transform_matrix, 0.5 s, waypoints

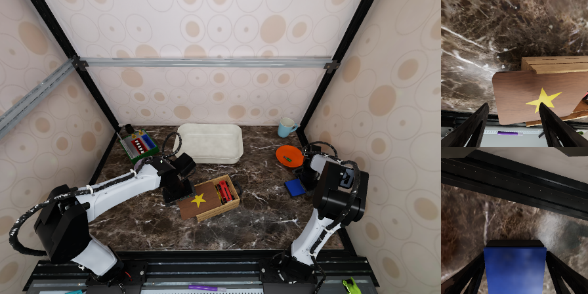R 341 -475 15, 6 -25 -97, -96 -27 0, 91. L 243 88 96, 5 -11 -99, 35 -93 12, 75. Camera -58 -53 795, 64 -2 -77, -1 -100 1
right matrix: 0.259 -0.964 0.064 0.341 -0.931 -0.267 -0.247 -0.475 0.255 0.005 -0.967 0.015; gripper: 0.091
left matrix: 0.936 0.349 0.051 0.243 0.352 -0.929 -0.113 0.088 0.008 0.123 -0.992 0.096; gripper: 0.075

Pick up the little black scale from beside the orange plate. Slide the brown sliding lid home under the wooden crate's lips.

right matrix: 0.259 -0.964 0.064 0.341 -0.931 -0.267 -0.248 -0.475 0.256 0.004 -0.967 0.015; gripper: 0.064
left matrix: 0.937 0.347 0.047 0.242 0.350 -0.930 -0.116 0.086 0.003 0.125 -0.992 0.089; gripper: 0.076
